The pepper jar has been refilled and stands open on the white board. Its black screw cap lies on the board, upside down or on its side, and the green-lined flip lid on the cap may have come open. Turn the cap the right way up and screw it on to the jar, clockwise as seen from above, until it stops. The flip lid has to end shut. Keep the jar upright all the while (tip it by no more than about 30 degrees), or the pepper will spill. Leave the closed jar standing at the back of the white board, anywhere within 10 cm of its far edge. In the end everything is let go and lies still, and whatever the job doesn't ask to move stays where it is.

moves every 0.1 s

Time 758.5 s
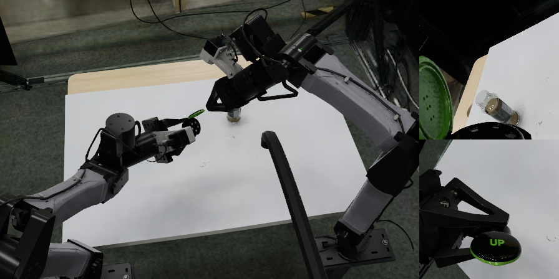C556 R502691400439578512562538568012 L494713403580518557532567433037

R480511517489493488500
R479515519493496492500
R489519509497500495500
R492516504500501499500
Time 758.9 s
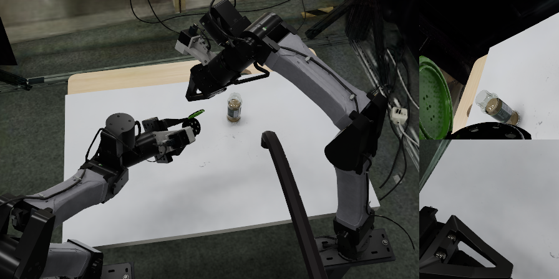C556 R493694407442581506562539568012 L494713403580518557532567433037

R502514496503503501500
R508512491505504503500
R511501487509507508500
R511489489515509514500
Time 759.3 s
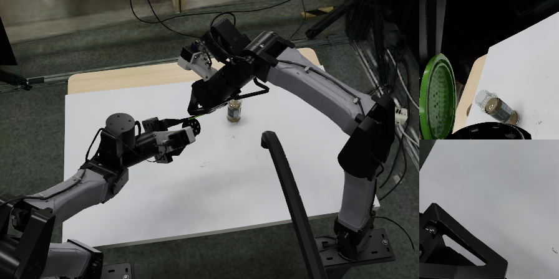C556 R495702403442581508563539567012 L494713403580519557532567433037

R507493490516510516500
R502502492516511515500
R496512496511508510500
R493518500508505505500
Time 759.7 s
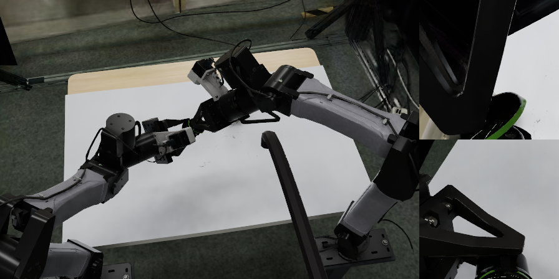C556 R495705397434572518562540568012 L494714403580519556532566432037

R493516505505503502500 L500498501
R495515505503502500500 L500497501
R498511504503503500500 L502495500
R500510504503504499500 L503494499502501498490
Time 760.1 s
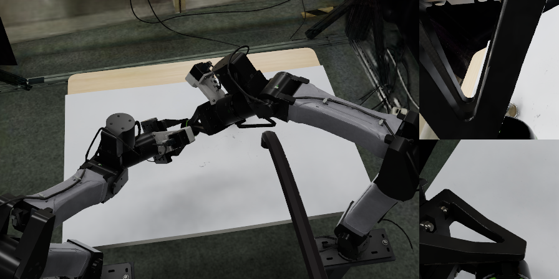C556 R494707398433571521562539568012 L493715403579521558532566432037

R511506498504505500500 L503494498502502498490
R522501493505506501500 L504493498502502498490
R532493486505504501540 L504493497503502498490
R537484484504503500540 L503495498
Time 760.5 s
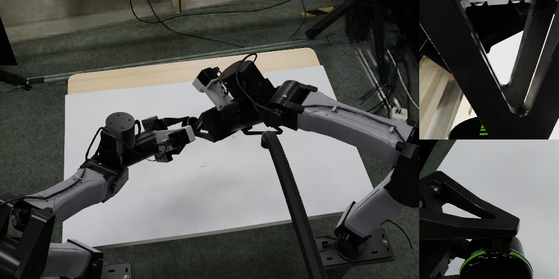C556 R498706395432569524563539568041 L494712403580518557532567434037

R530476491504503502539 L500501499
R526482495503503501518 L498505499
R519496499501503498510 L498507499497499501490
R515503499500502496500 L498507499497499501490
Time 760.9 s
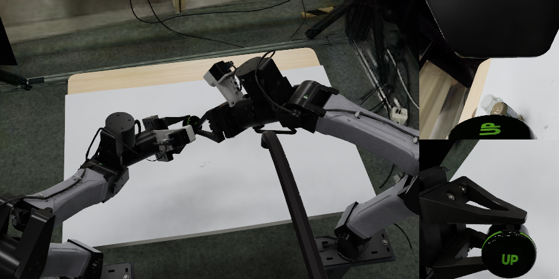C556 R501699393428564527561540569069 L495711403581516557533568434037

R514504500500502496500 L498507499497499501490
R513504500501502496500 L498507499497499501490
R513503501501503497500 L498507499497499501490
R513502501501503497500 L498507499
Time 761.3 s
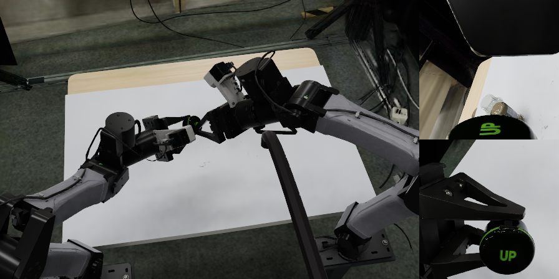C556 R502700393429565526561539569070 L495712403581516557533568434037

R512502501501502497500 L498507499
R509503501501502497500 L498506499
R505505501 L498505500
R502505500 L499503500
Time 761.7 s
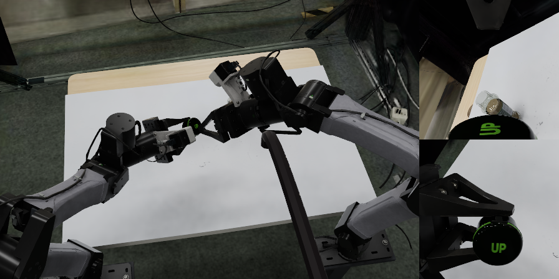C556 R505699393430566529563538567070 L494713403580518557532567433037

R501504500
R500503499
R500502499
hold
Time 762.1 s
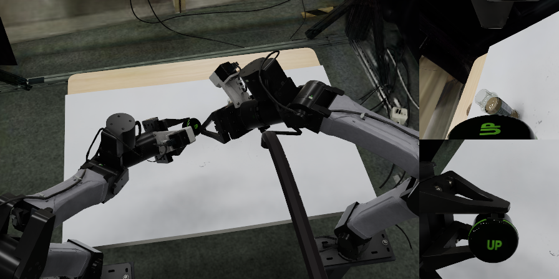C556 R505700393431567529564537567070 L494713403580519557532566433037

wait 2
R493500503500498503500
R486499506501497505500
R477506510501497506500
R469511516501498507500
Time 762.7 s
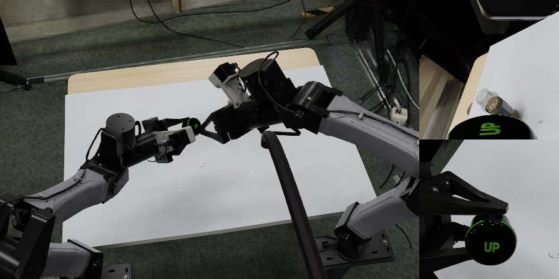C556 R504702394431566529564536568070 L494713403580519557533566433037

R466519517500498505500
R467522516499499504500
R474516510499498503500
R480512505498498502500
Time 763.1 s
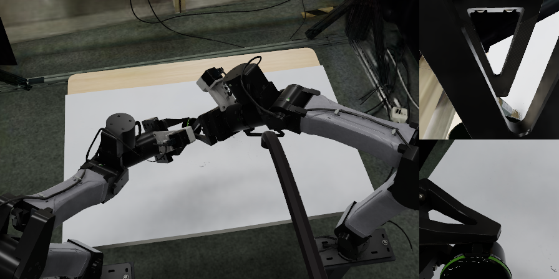C556 R498710398432568528565536567070 L494713403580519557533566433037

R484505503499498503500
R486502502499498503500
R487500502499499504500
R487499502499498504500
R487499502499498504500
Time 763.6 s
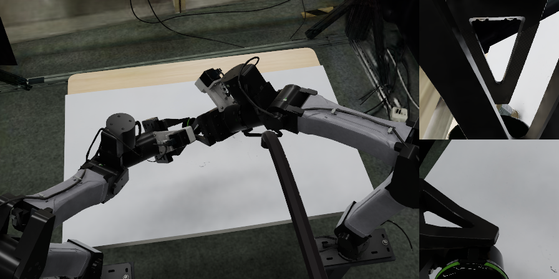C556 R498711398433569528565536567070 L494713403580519557533566433037

R487500502499498504500
R489499502500499504500
R492497501500499503500
R495496500
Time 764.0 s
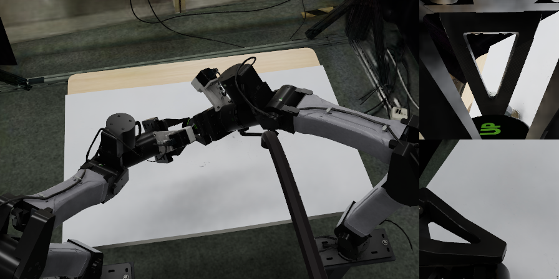C556 R495711399431567527563538568070 L494713403580519557533566433037

R498498499
R499499499
hold
hold
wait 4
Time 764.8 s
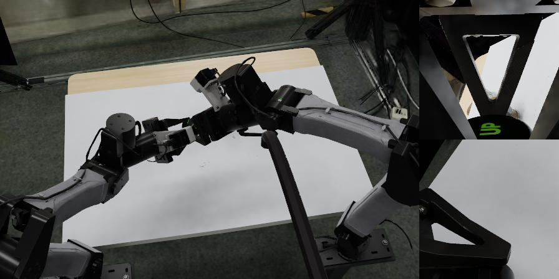C556 R495711399430567526562538568070 L494713403580519557533566433037

R500499500500500500460
R500498500500500500460
R500498500500500500460
R502500503501502499460
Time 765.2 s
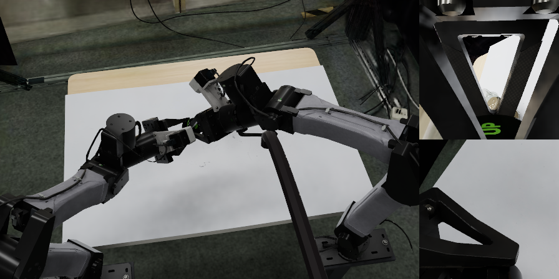C556 R494711398429566525561539569041 L494713403580519557533566433037

R502500503501502499460
R502500502501501499460
R502500502 L500499500501500500525
R502500502 L500499500500501500525
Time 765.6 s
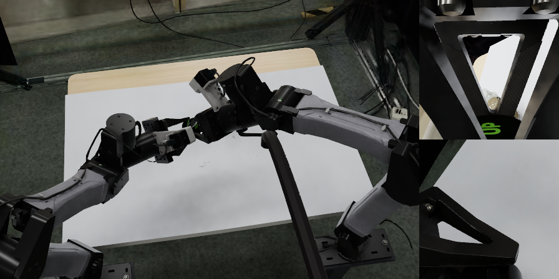C556 R494710398429566525561539569041 L494713403580519557533566433050

R502500502 L500500500500500500523
L500499500
hold
hold
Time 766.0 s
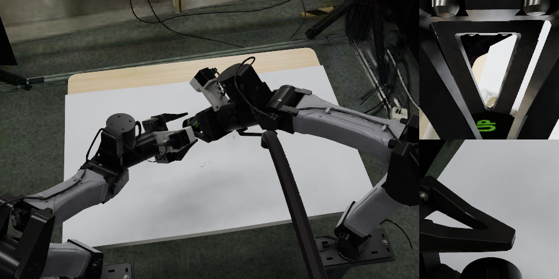C556 R495710399430566527562538568041 L494713403580519557533566433061

hold
R507502496499499497490 L495501499499499500508
R514504492498498494490 L490501498497497499508
R526506496500496488490 L486499505494490495500
R537506501502495483490 L483500513491483491500
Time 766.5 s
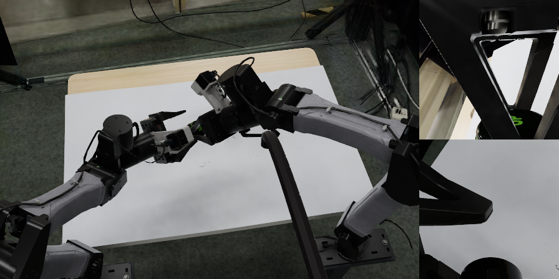C556 R498712398434571524564535569041 L493711402579516559536565433069

R550511515503493474490 L489509530484472484521
R561519526503491466490 L496514543480464478521
R569530534500488459490 L512527551476460472511
R575542534495484453490 L520535555475456468500
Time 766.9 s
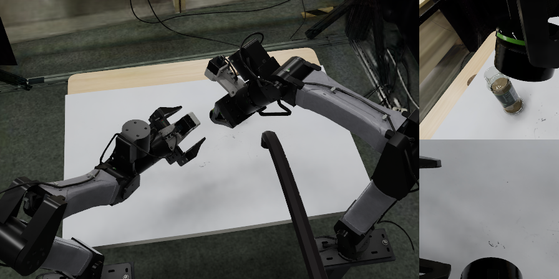C556 R513713410455585526568514572041 L496721411563523575563542434089

R582544528488482453490 L527534552481455466500
R585537523483480455490 L529531547487454465500
R580528516480481463490 L527532536492460468500
R572522511479483469490 L525533528494465473500
